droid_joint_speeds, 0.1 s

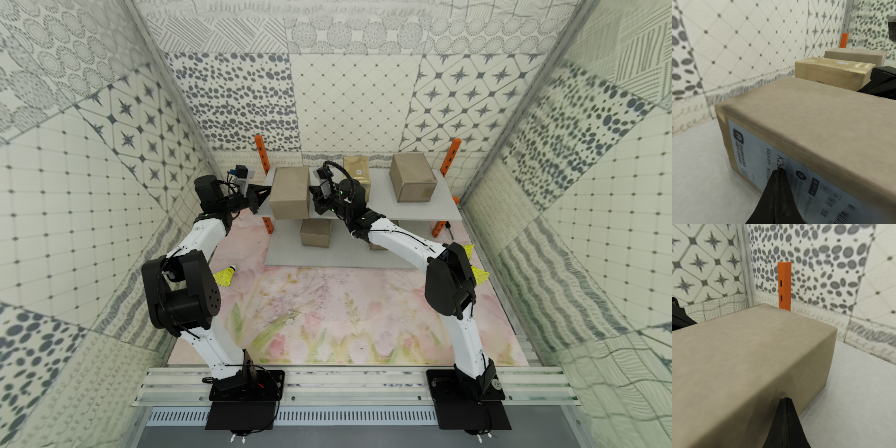R joints 39 128 111 13 -8 -1, 516 137 295, 68 72 -9, 73 -69 0, 0. L joints 14 107 83 15 65 9, 516 277 294, 62 -78 -9, -78 -62 3, 0. Camera -36 57 783, 63 0 -77, 0 -100 0

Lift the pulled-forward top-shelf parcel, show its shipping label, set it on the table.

[0.07, -0.16, -0.17, 0.03, -0.33, -0.10, 1.00, 0.00, -0.11, -0.03, -0.20, 0.29, 0.13, 1.00]
